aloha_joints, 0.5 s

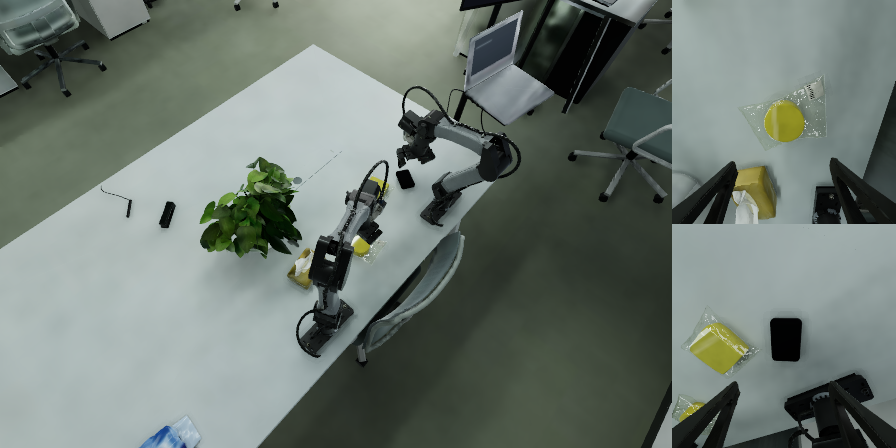R joints -1 61 49 -71 0 32, 173 -332 123, 12 0 -99, -54 -84 -7, 92. L joints -69 93 74 -64 0 21, 113 34 127, 4 -13 -99, -100 0 -4, 92. Camera -266 579 1314, 34 -37 -86, -74 -68 0
[-1.199, 1.622, 1.296, -1.113, 0.006, 0.368, 0.99, -0.021, 1.058, 0.852, -1.239, -0.005, 0.551, 0.99]

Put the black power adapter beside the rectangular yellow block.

done
